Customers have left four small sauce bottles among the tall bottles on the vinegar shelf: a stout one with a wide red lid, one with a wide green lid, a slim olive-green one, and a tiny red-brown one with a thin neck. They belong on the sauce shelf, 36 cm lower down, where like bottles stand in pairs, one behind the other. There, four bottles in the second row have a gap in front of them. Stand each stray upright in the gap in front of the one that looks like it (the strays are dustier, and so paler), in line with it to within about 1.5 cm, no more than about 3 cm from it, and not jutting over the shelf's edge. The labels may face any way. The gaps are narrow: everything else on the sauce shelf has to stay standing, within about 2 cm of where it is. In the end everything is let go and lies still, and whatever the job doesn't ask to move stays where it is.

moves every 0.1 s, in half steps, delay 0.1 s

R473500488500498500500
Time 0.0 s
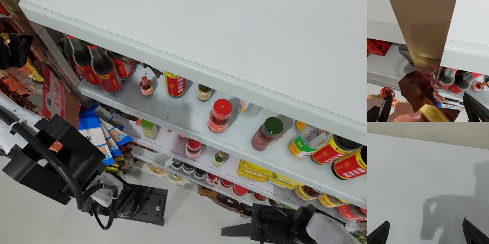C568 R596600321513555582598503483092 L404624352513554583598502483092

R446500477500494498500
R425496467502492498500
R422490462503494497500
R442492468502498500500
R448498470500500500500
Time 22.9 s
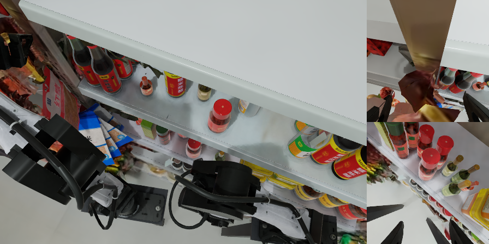C568 R515742297492575566596488525056 L404624352513554583598502483092

R533368511520538516500
R528376514519536514500
R519382520519536514500
R504382528520534516500
R490374537523536520500
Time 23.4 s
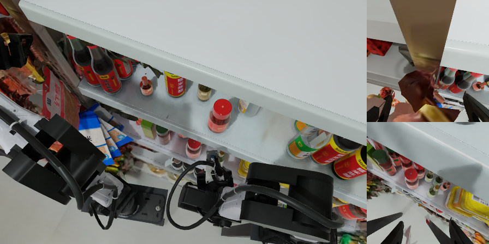C568 R521718298506571571599488504056 L404624352513554583598502483092

R488370539522536518500
R492364547522538516500
R493358553520538518500
R498362558520536518500
R501368561520534516500
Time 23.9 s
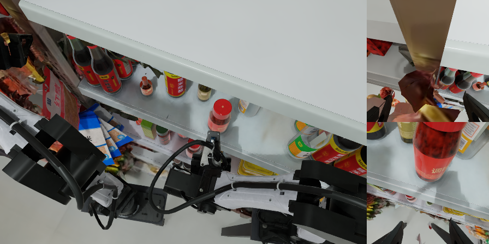C568 R518694306519566573598492483056 L404624352513554583598502483092

R507408550517524511500
R510442537514514509500
R515466523509508504500
R518470518508506500500
R514470517508504500500
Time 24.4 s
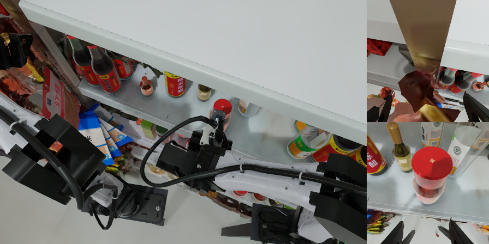C568 R518682314524564573595498470056 L404624352513554583598502483092

R512470518508502500500
R510468518508502500500
R509468514506502501500
R506472509506500501500
R507476505506500499500
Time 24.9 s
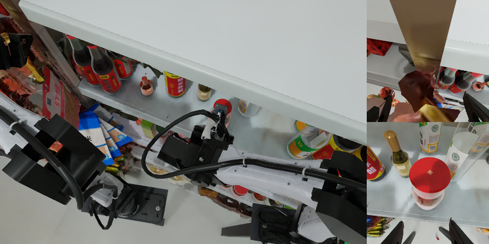C568 R519680317525564573595498468056 L404624352513554583598502483092

R507478503506500499500
R507478503506500501500
R507478503506500501500
R507480503506502501500
R507488503
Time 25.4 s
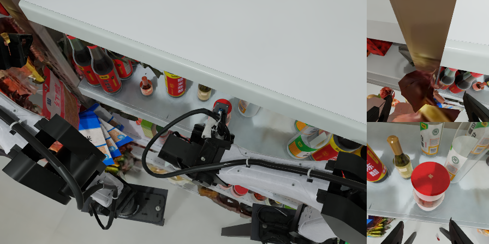C568 R519678317524563574595500469056 L404624352513554583598502483092

R506496501
hold
hold
hold
hold
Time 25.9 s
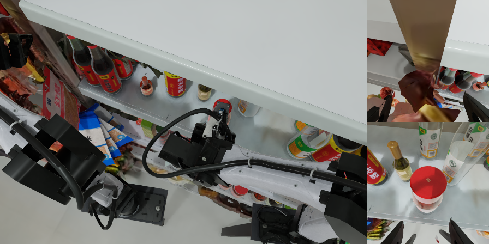C568 R520677318525562575595499468056 L404624352513554583598502483092

hold
R508502519500500500520
R516502535500500500520
R515504530497498497510
R516510525494494491500
R511516524492492492500
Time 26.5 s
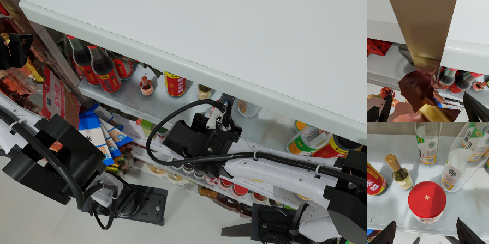C568 R522676323526560575594503465076 L404624352513554583598502483092

R513518524492494492500
R512520516492492492500
R506520511492492493500
R508522508490492492500
R510522506490494492500
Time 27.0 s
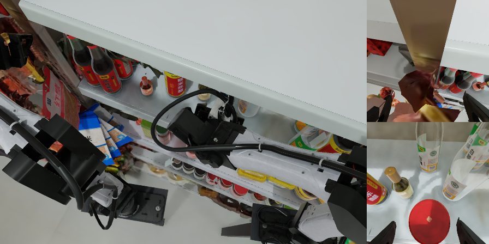C568 R523675329526559576594503466076 L404624352513554583598502483092

R508522507490494494500
R504522509493494495500
R502522508493494495500
R502522500491494496500
R501524496491494496500
